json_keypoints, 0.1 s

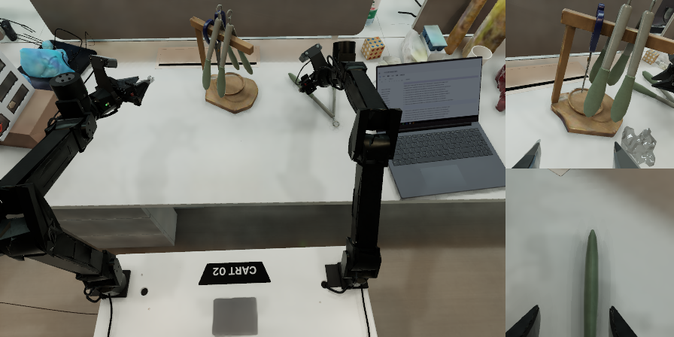R 620 -250 74, 60 43 -68, 59 -80 2, 46. L 464 229 244, 77 -60 -23, -54 -79 29, 46. Camera -138 -47 847, 48 -1 -88, -3 -100 0
{"right": {"points": [547.9, -301.4, 155.7, 600.4, -223.8, 73.8, 639.5, -276.8, 75.1]}, "left": {"points": [372.1, 301.1, 270.7, 446.3, 202.7, 253.1, 481.8, 255.0, 234.2]}}

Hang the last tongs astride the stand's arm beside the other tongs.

{"right": {"points": [541.7, -307.6, 162.3, 592.1, -232.4, 77.0, 630.5, -285.6, 77.9]}, "left": {"points": [372.2, 301.1, 270.8, 446.4, 202.8, 253.2, 481.8, 254.9, 234.4]}}
